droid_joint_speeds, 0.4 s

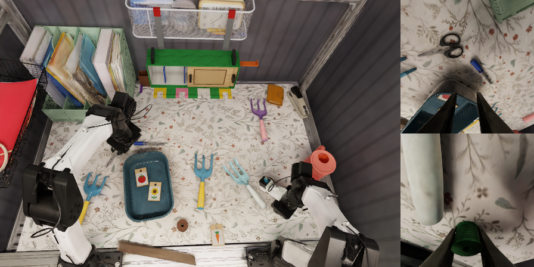R joints -18 76 32 -47 0 -60, 164 -354 16, -2 1 -100, 69 -73 -2, 37. L joints -14 112 92 -62 0 -65, 389 198 106, 12 -5 -99, 77 -63 12, 37. Camera 12 -1 908, 46 -7 -89, -4 -100 5

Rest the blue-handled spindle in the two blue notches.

[0.00, 0.00, 0.00, 0.00, 0.00, 0.00, 1.00, -0.03, 0.18, 0.17, 0.00, -0.06, -0.73, 0.60]
